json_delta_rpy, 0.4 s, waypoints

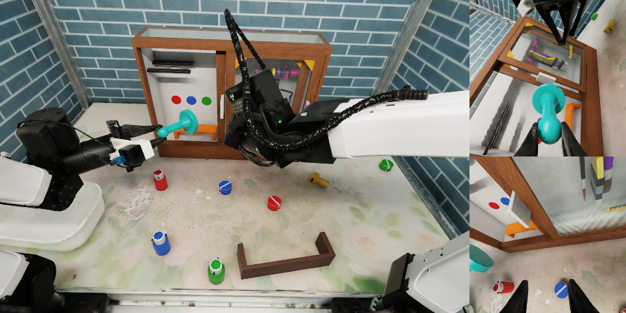R 312 -34 197, 81 23 -54, 1 -93 -37, 40. L 299 147 199, 57 -82 -2, -35 -22 -91, 25. Camera -118 -12 522, 74 -2 -68, 1 -100 3

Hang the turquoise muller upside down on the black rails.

{"right": {"position": {"x": -16.1, "y": 31.9, "z": 23.4}, "rotation": {"roll": 23.8, "pitch": 3.6, "yaw": -2.7}, "grip": 0.45}, "left": {"position": {"x": -8.6, "y": -4.0, "z": 32.0}, "rotation": {"roll": -1.8, "pitch": -10.2, "yaw": -1.3}, "grip": 0.00}}
